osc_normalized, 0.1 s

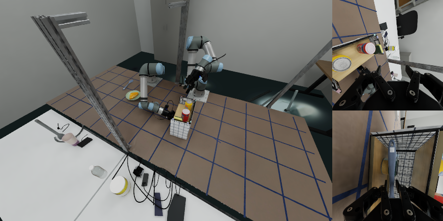R 541 293 65, -17 94 -30, -14 28 95, 30. L 545 329 432, 80 -18 -57, 55 -18 82, 80. Camera 1221 500 955, -60 -30 -74, -45 89 1

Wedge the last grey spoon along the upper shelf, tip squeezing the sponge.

[0.006, -0.026, 0.007, 0.000, 0.000, 0.000, 0.31, 0.000, 0.000, 0.000, 0.000, 0.000, 0.000, -0.82]
